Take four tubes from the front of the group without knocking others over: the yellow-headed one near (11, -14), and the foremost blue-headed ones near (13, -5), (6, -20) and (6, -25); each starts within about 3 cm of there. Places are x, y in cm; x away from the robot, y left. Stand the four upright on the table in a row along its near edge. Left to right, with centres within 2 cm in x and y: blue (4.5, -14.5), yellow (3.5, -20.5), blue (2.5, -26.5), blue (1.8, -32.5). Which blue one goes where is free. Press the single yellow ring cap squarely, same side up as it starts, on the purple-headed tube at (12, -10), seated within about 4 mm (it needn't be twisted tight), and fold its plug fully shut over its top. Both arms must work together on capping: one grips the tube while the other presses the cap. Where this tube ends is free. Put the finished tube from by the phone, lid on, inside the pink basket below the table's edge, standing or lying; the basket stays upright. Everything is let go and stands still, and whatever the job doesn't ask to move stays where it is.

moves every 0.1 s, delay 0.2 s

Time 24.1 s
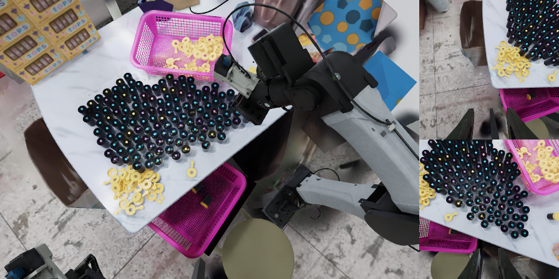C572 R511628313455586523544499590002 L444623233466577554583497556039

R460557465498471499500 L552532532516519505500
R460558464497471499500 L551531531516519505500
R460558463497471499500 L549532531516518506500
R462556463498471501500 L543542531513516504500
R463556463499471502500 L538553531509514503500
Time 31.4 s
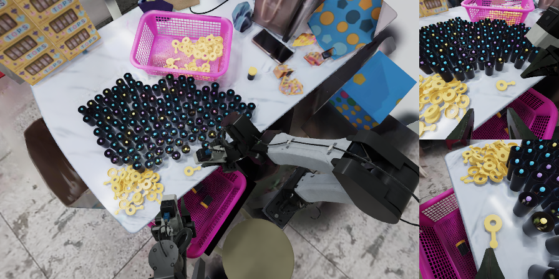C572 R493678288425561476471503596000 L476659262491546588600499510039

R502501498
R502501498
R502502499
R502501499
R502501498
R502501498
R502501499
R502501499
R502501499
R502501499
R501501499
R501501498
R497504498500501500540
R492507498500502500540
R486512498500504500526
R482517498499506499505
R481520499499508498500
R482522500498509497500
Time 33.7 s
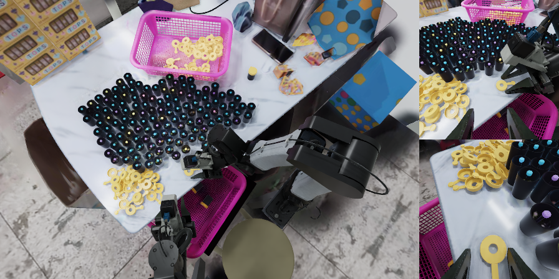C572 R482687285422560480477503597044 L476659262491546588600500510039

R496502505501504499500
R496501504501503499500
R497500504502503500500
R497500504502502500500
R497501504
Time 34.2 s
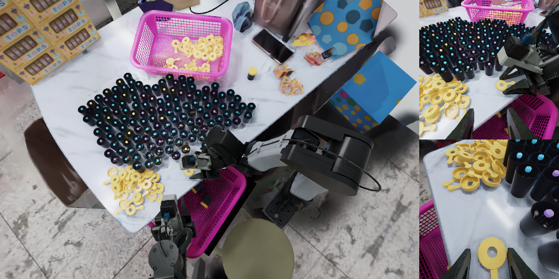C572 R482688285422560482480503598044 L476659262491546588600500510039

R497501504
R497501504
R497501504
R498501504
R498501504
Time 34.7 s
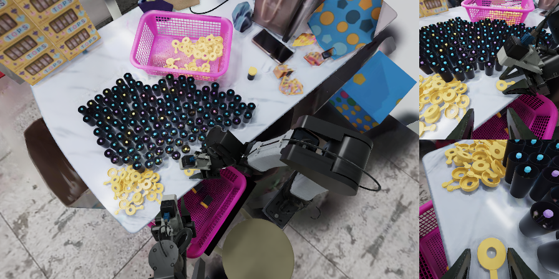C572 R482688285422560482480503598044 L476659262491546588600500510039

R498500503
R498500503
R498500504
R498500503
R498500503
R498500504
R498500504
R498500503
R498500503
R498500503
R498500504
R498500503
R498500503
R498500503
R498500503
R498500503
R498500503
R498500503
R499500502
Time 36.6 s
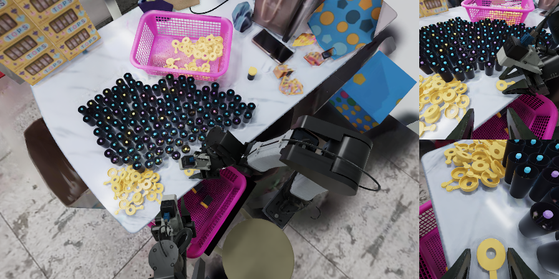C572 R482688286422560483480502598044 L476659262491546588600500510039

R499500502
R499500502
R499500502
R499500502
R499500502
R499500502
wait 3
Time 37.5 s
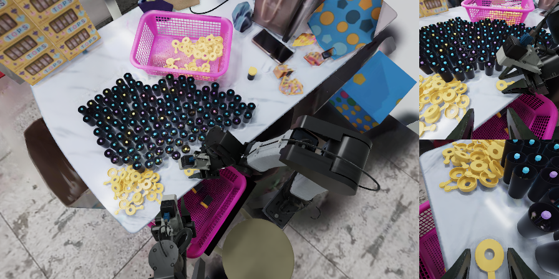C572 R481688286422560483481502598044 L476659262491546588600500510039

hold
R500500500499501500483
R500500500499501500483
R500500499499500500492
hold
hold
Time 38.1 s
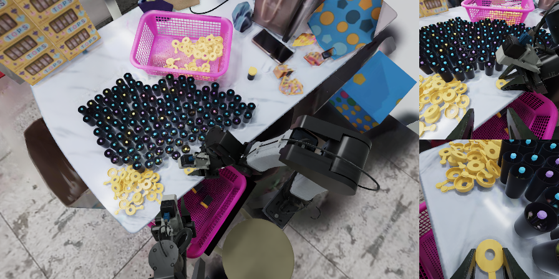C572 R481688287422561485482502598031 L476659262491546588600500510039

hold
R503489501500499501506
R505479505501498502500
R505464505502497504500
R500450506505494509500
R501443505506491512500 L498497517502500500500
R509446504505489512500 L495494533504500500500
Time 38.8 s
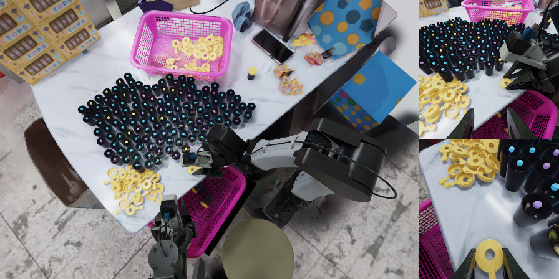C572 R484683288424564484483504598031 L476659262491546588600500510039

R518451502503486513500 L494505549
R522451501503482515500 L493513558
R521445501505478519500 L493520562
R519438500509474523500 L493525562
R515445500508476524500 L494521554501500500500
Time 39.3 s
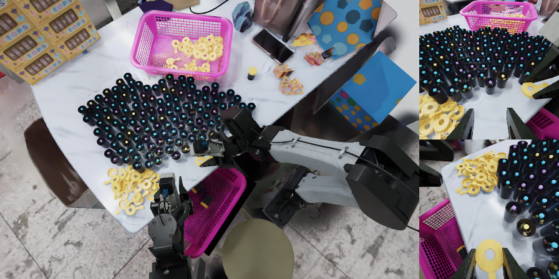C572 R494669291423559475475508596031 L473663281492543590600500509039

R512456500508478523500 L494517547
R506483493504485514500 L496514531
R500505489502490507500 L498512520
R499506489501495504500 L500518503498500499500
R501504490500497503500 L502525491495500499500
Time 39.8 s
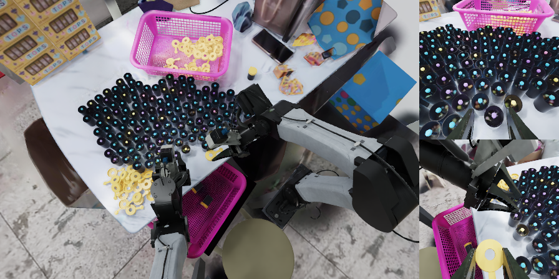C572 R499660292422550462458504590031 L471671297492542590600500509039

R502500491499497503500 L502522490494500499500
R501499492500497503500 L502520490494500499500
R501499493500497503500 L501515494496500499500
R501499493499497503500 L501515494496500499500
R501498493499497503500 L501514495496500499500
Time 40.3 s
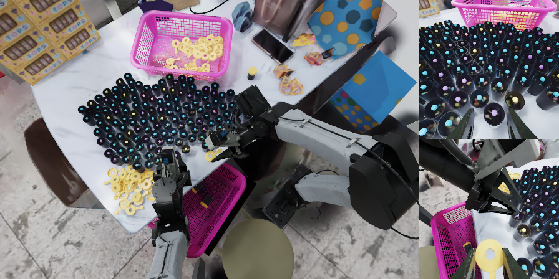C572 R499661292423550461457504590031 L471673296492543590600500509039

R501498493500497503500 L501514495496500499500
R501497493500498503500 L501513496496500499500
R501497493500498503500 L501513496496500499500
R501497493500498503500 L501513496496500499500
R501497493500498503500 L501513496496500499500
R501497492500498503500 L501513496496500499500
R501497493500498503500 L500511496497500499500
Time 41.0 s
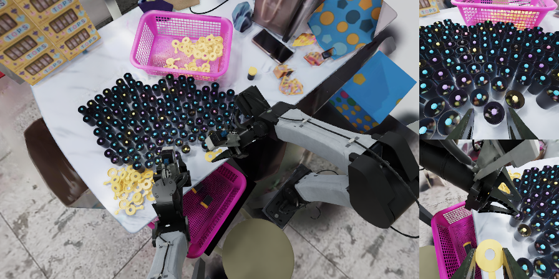C572 R499661292423550461457504590031 L471674295492544589600500509039

R501497493500498503500 L500508497
R501497493500498503500 L500505498
R501497493500498503500 L500503498
R501497493500498503500 L500503498
R501497494500498503500 L500503498
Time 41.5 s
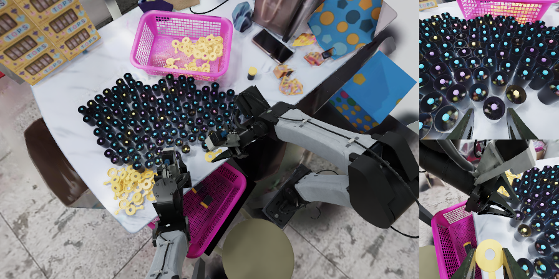C572 R499661292423550460456504590031 L471676295492546588600500509039

R501496495500498503500 L500502499
R500497497 L500502499
R500497497
R500498497
R500498497
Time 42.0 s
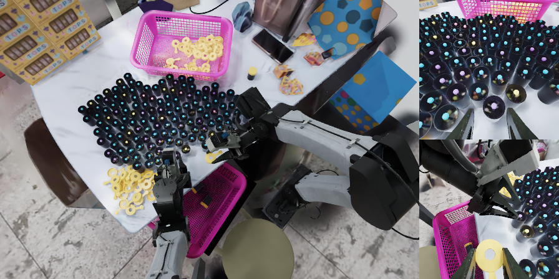C572 R499661291423549460456504590031 L471676294492546588600499509039

R500498497 L500502499
R500498498
R500497498
R500498498
R500498498
R500498499
R500498499 L500505502502500500500
R500498499 L501511503503499501500
R500498499 L502522504504499501500
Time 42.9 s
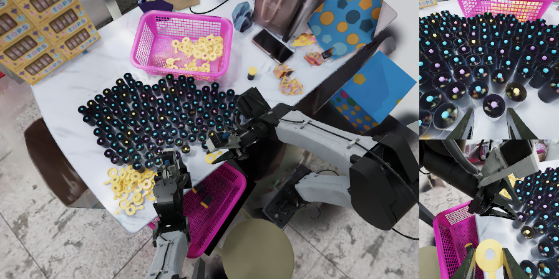C572 R499661290423549459455504589031 L471676295492545589600499510039

R500498499 L503528504504499501500
L502527505504499500500
L501521505504499500500
L501514503
L501511501
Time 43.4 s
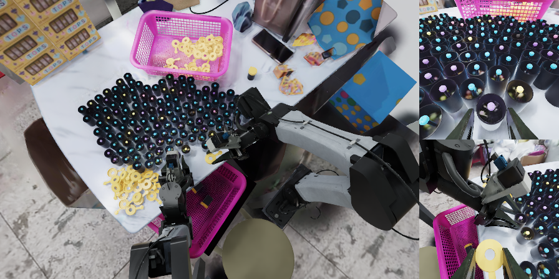C572 R499661290422548459455503589031 L472685297491536593600500510039

L501505501
L500502501
hold
hold
hold
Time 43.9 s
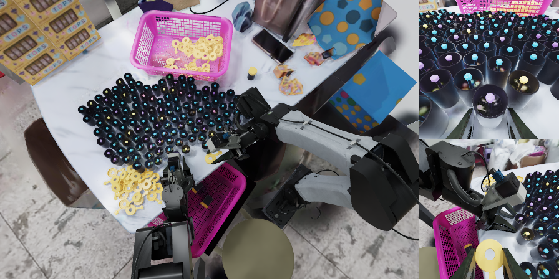C572 R499661290422548459455503589031 L472688297490536593599500510039

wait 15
L500499501500500500479
L500499501500500500479
L500499500500500500490
L500499501500500500491
L500499500500500500492
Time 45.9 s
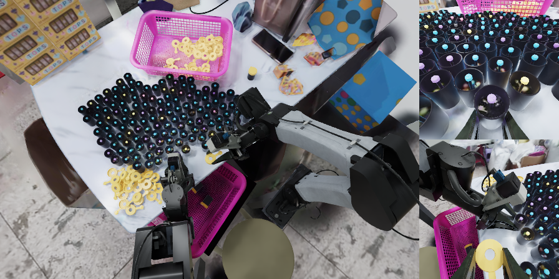C572 R499661290422548459455503589031 L472688297490535593599500511026

L500499500500500500492
L501484496499502501490
L502469492499505502490
R495506497 L511462474502515503490
R490512494 L522459459508525505490
R483522488 L525486451506529505490
R480530484496501496500 L528511452502531504490
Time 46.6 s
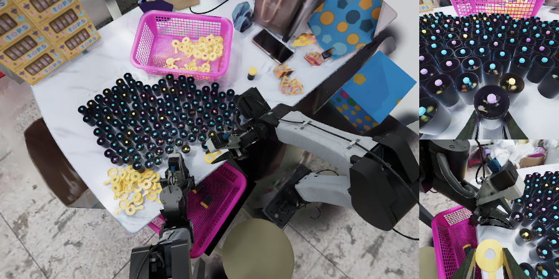C572 R497661290421547460454498589031 L475681291499536593600501501026

R482532485493503493500 L523515477502524504490
R486532487492504491500 L515512500504516504490
R491525492493505492500 L513511500501507499490
R495520495494504493500 L512514492496501495490
R499515498496504494500 L509511488495500495490
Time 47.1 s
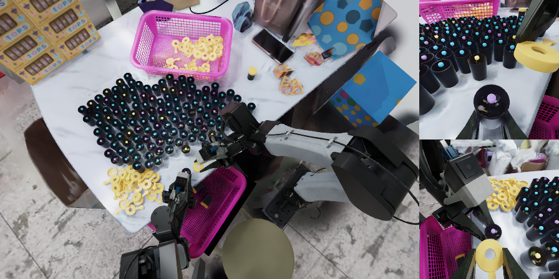C572 R489669285421546458452497588031 L481685284519533592597504478026

R500512498497503495500 L505507489497500497490
R500510499498502496500 L501503493
R500509499498501497500 L501502493
R500508499499501497500 L501501493
R500508499 L501501494
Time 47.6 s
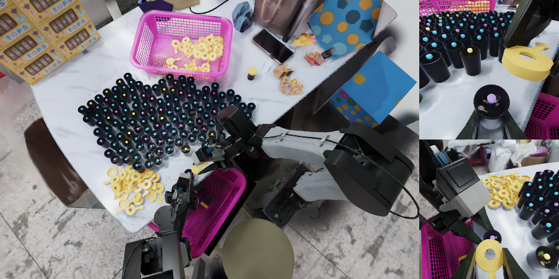C572 R489670284422547459454501589031 L483688282521535591597500478026

R500507500 L501501494
R500507500 L500500494
R500507500 L501500494
R500507500 L501501494
R500507500 L501500494
R500506499 L501501494
R500504499 L501500494
R500503499 L501500494
R500502499 L500500494
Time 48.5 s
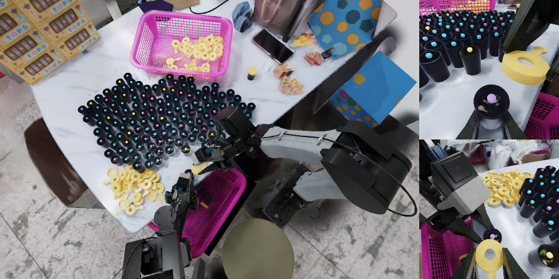C572 R489672284423548459454502589031 L483688282521535591597500478026

R501502499 L501500494
R501502499 L501500494
R501502499 L501500494
R501502499 L501500494
R501502499 L501501494
R501502499 L500499496
L500499497
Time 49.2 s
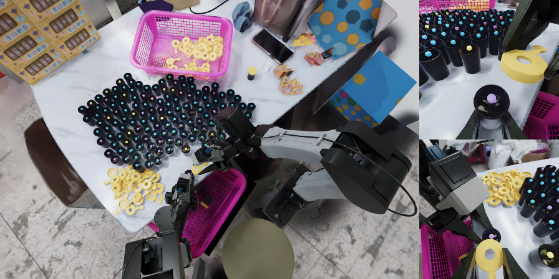C572 R489672284423548459455503589031 L483688281521535591597500478026

L500499497
L500499497
L500499498
L500499498
L500499498
L500498498
R498502499 L500499498
R496504499 L500499499
R496505498 L500499499
R496506498 L500499499
